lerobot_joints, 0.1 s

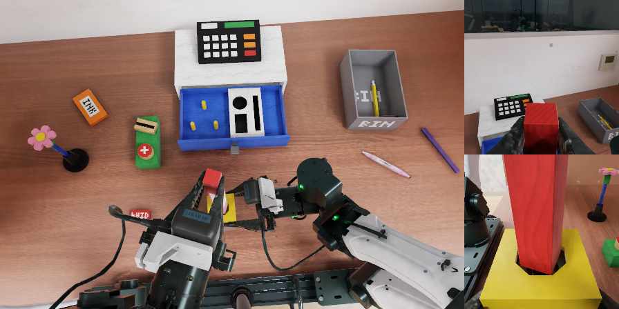R joints 34 74 19 36 -56 -15, 165 34 179, -3 98 -20, 100 3 -2, 52. L joints -91 45 50 -5 -70 0, 159 50 423, 94 -34 0, -34 -94 1, 18. Camera 72 30 786, 32 -2 -95, -7 -100 0
{"right_j1.pos": 33.5, "right_j2.pos": 74.0, "right_j3.pos": 18.6, "right_j4.pos": 36.3, "right_j5.pos": -55.8, "right_j6.pos": -15.4, "right_grip.pos": 53, "left_j1.pos": -90.7, "left_j2.pos": 44.6, "left_j3.pos": 50.3, "left_j4.pos": -5.0, "left_j5.pos": -70.4, "left_j6.pos": 0.3, "left_grip.pos": 19}

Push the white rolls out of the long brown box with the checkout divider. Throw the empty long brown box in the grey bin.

{"right_j1.pos": 33.4, "right_j2.pos": 74.3, "right_j3.pos": 18.8, "right_j4.pos": 38.6, "right_j5.pos": -55.8, "right_j6.pos": -15.8, "right_grip.pos": 11, "left_j1.pos": -90.7, "left_j2.pos": 44.6, "left_j3.pos": 50.3, "left_j4.pos": -5.0, "left_j5.pos": -70.4, "left_j6.pos": 0.3, "left_grip.pos": 0}
